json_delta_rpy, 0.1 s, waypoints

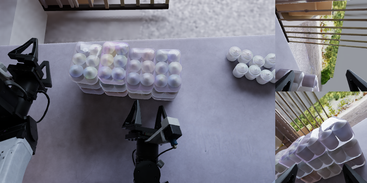R 468 -14 111, 100 -6 1, -4 -82 -57, 79. L 605 277 165, 97 -14 -21, 21 -3 98, 92. Camera 304 2 753, 31 2 -95, 0 -100 -2

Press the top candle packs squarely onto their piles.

{"right": {"position": {"x": 1.8, "y": -1.8, "z": -14.1}, "rotation": {"roll": -1.1, "pitch": 2.5, "yaw": -0.6}}, "left": {"position": {"x": -0.2, "y": -0.5, "z": -0.6}, "rotation": {"roll": 0.1, "pitch": -0.1, "yaw": 0.0}, "grip": 0.98}}
